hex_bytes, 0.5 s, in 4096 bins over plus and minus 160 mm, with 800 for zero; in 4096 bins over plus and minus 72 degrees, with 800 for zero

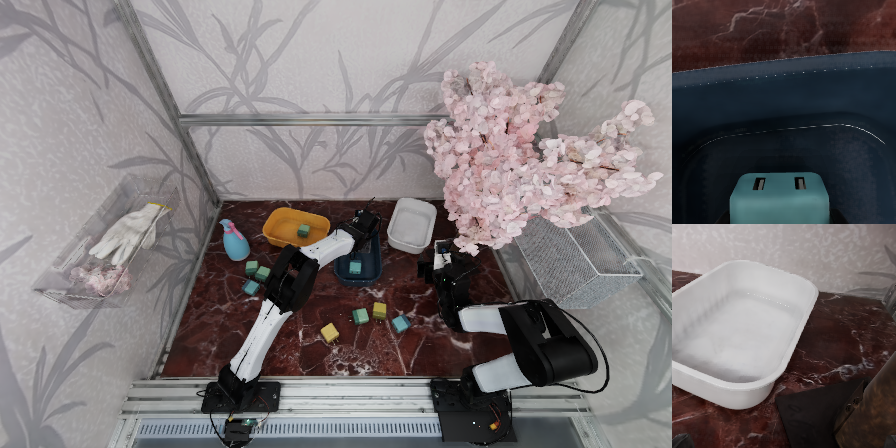R 333 760 492, 11 28 95, 98 -20 -5, 93. L 76 842 605, 5 83 56, 99 2 -12, 41. Camera 879, 0 77 64, 100 0 0

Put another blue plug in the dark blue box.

8008008008008008000007FB7FA7FD8037FC802B2E
